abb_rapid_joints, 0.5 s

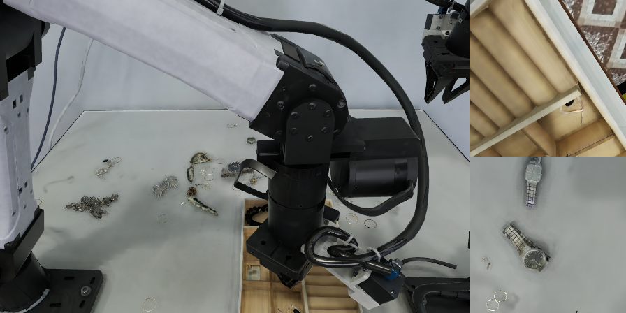R joints 0 77 71 -70 0 0, 269 -310 178, 25 0 -97, 1 -100 0, 24. L joints -89 110 81 -59 0 37, 7 -53 59, 0 -4 -100, -82 58 -2, 14. Camera -245 -1 426, 81 5 -59, 4 -100 -2
T_ROB_R: MoveAbsJ [-0.2,77.0,70.9,-69.9,0.3,-0.4], vmax, fine, tool0;
T_ROB_R: g_MoveTo 24.2;
T_ROB_L: MoveAbsJ [-89.0,110.3,80.9,-59.1,0.4,36.6], vmax, fine, tool0;
T_ROB_L: g_MoveTo 13.5;

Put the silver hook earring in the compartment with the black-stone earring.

T_ROB_R: g_MoveTo 24.8;
T_ROB_L: MoveAbsJ [-91.0,113.9,81.2,-58.7,0.4,34.8], vmax, fine, tool0;
T_ROB_L: g_MoveTo 11.7;
